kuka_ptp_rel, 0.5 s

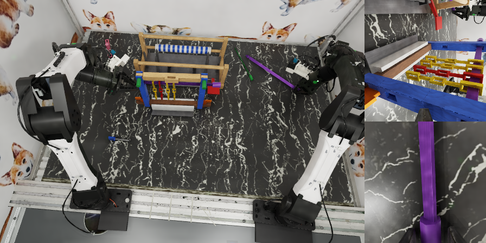R joints -14 145 127 -66 -13 -68, 499 -420 15, 15 19 -97, 78 -63 0, 32. L joints 9 117 88 -74 62 22, 373 226 143, 7 -88 -47, -9 -48 88, 0. Camera -33 35 801, 40 3 -92, 8 -100 1

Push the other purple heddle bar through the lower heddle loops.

R: PTP_REL {A1 0.06, A2 -0.01, A3 -0.35, A4 0.26, A5 0.06, A6 -0.04}
R: GRIP(22.4)
